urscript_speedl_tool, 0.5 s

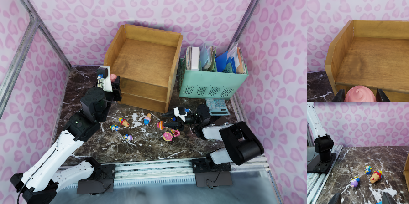R 50 782 317, -100 0 -6, -6 0 100, 47. L -170 562 412, 13 17 98, 99 -1 -13, 37. Camera 972, -1 88 47, 100 1 0

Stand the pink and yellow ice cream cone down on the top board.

speedl(in_tool([0.000, 0.000, 0.000, 0.00, 0.00, 0.00]), a=5) # right
rq_move(122) # right
speedl(in_tool([0.028, 0.009, 0.075, -0.28, 0.08, 0.08]), a=5) # left
rq_move(255) # left
